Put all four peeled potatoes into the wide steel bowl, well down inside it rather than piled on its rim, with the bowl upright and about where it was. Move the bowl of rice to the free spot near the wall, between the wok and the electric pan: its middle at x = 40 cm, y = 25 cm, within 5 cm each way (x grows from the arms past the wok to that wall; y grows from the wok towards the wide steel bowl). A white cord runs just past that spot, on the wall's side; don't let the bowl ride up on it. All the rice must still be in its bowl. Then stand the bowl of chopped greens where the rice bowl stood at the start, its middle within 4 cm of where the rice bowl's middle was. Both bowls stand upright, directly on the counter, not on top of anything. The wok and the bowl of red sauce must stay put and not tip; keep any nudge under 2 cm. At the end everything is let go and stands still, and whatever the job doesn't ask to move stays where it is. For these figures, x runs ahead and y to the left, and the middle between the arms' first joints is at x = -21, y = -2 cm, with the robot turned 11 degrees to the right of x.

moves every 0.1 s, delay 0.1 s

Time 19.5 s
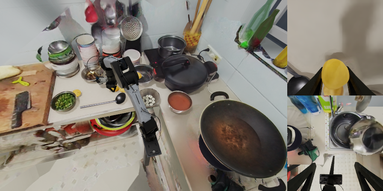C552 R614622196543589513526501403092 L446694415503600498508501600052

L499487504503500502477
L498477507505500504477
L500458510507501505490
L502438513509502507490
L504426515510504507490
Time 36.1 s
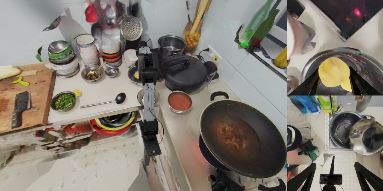C552 R614622196543589513526501403092 L500680456503591541587517454064

L504538489491499499490
L504534488491499499490
L504532489492500499490
L504532489492500498514
L504532489492500499511
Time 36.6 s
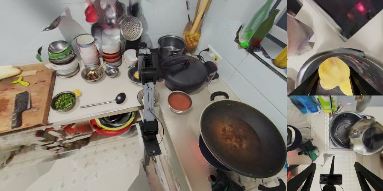C552 R614622196543589513526501403092 L500683456503592540587517454065

L504528490493500499509
L503519493495500499500
L502508497
hold
hold
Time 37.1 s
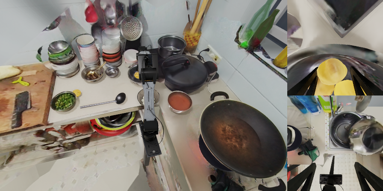C552 R614622196543589513526501403092 L501690453504594534587513453075

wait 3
L500488501503500500500
L500476503505500500500
L499456502508494499500
L499435501510488499500
L496418496511476498500
L493410494512466497500
L481421493511461497500
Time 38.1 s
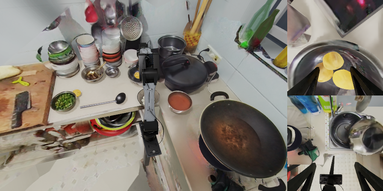C552 R614622196543589513526501403092 L502680450501593536593512465075

L469433493512459497500
L449451489511458497500
L433463483511456496500
L417472475510453496500
L413478470510452497500
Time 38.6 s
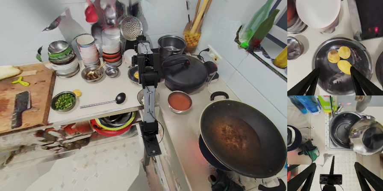C552 R614622196543589513526501403092 L489666446488591539599507514075

L416481471510452498506
L419481470510453499506
L419480470511453500505
L418481469512453501500
L417482469512453502500
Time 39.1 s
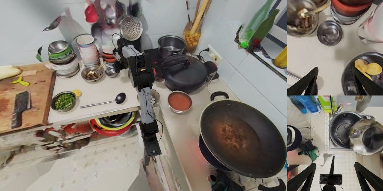C552 R614622196543589513526501403092 L457665435470590532573500568082

L417483470511452503500
L416484472511452505500
L416487471510453505500
L417490469509453506506
L417490468509452507506
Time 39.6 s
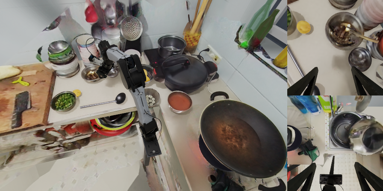C552 R614622196543589513526501403092 L426665424454587519523492597083

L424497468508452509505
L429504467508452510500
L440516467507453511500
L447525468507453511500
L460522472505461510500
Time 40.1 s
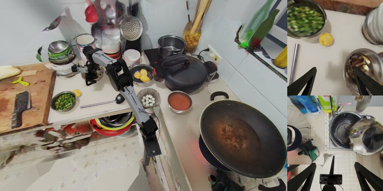C552 R614622196543589513526501403092 L401673414446584494467485593089

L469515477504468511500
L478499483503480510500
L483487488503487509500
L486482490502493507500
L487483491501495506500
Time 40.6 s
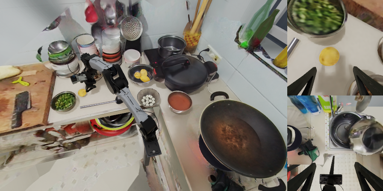C552 R614622196543589513526501403092 L395683410446582481442481579089

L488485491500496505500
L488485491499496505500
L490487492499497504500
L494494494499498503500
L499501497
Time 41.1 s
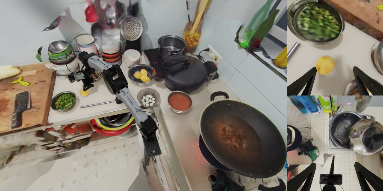C552 R614622196543589513526501403092 L391679408442579479440477577089

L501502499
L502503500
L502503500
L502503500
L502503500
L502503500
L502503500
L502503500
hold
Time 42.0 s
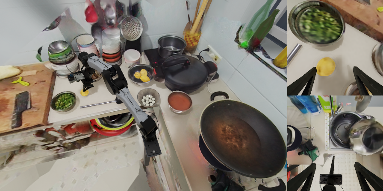C552 R614622196543589513526501403092 L391679407442579478440477577089

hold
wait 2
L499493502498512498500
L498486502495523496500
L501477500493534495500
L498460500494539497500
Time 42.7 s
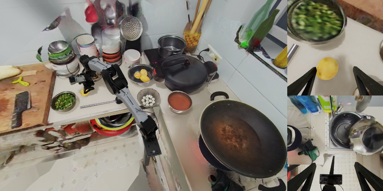C552 R614622196543589513526501403092 L392685407443580480448484584089

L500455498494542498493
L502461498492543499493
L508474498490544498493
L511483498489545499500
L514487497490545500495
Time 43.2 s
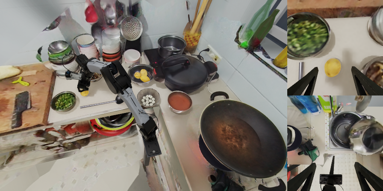C552 R614622196543589513526501403092 L393678405442581500492494599081

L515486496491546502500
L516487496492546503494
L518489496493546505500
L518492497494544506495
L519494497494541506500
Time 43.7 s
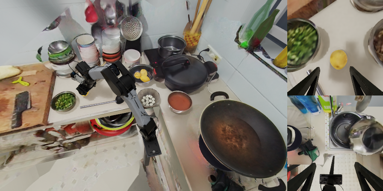C552 R614622196543589513526501403092 L399682400447583518542507591072

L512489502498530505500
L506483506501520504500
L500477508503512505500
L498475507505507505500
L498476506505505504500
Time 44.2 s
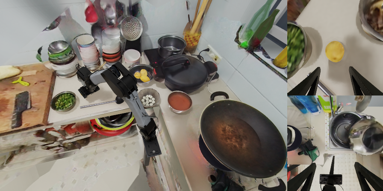C552 R614622196543589513526501403092 L404685398453584526564513575070

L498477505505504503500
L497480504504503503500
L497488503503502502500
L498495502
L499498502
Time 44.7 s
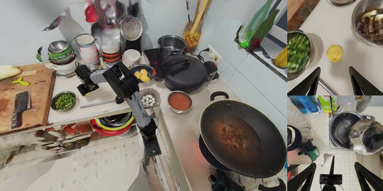C552 R614622196543589513526501403092 L403680399451582531567512573070

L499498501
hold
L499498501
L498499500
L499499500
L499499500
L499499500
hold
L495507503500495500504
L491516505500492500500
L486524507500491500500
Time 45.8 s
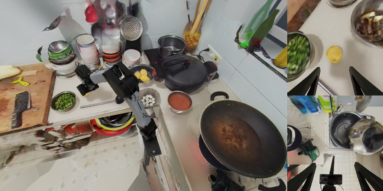C552 R614622196543589513526501403092 L403679400450581532567511574073

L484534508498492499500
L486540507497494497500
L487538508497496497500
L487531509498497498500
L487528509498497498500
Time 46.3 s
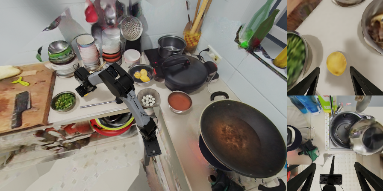C552 R614622196543589513526501403092 L396687403448580530562511578074

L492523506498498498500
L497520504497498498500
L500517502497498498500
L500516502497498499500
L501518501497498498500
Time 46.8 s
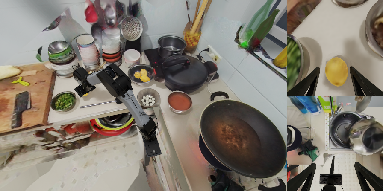C552 R614622196543589513526501403092 L394688405448580530562511578074

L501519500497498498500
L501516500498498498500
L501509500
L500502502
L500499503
